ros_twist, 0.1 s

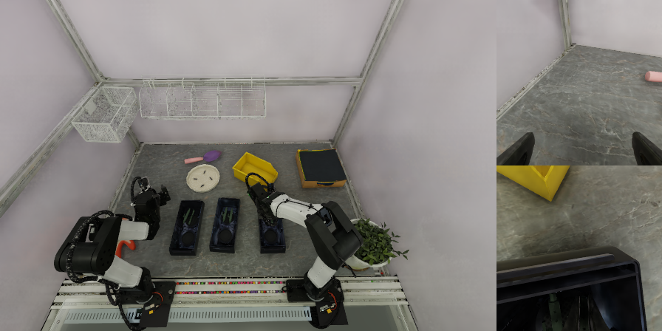R 299 -173 33, 40 -19 -90, -10 -98 16, 9. L 378 361 96, 87 38 -31, 39 -92 -3, 92. Camera -121 -68 877, 63 0 -78, -1 -100 -1

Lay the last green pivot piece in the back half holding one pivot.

right_twist: {linear: {x: 0.034, y: 0.014, z: 0.030}, angular: {x: 0.06, y: -0.09, z: -0.01}}
right_gripper: {position: 0.004}
left_twist: {linear: {x: 0.000, y: 0.000, z: 0.000}, angular: {x: 0.00, y: 0.00, z: 0.00}}
left_gripper: {position: 0.092}
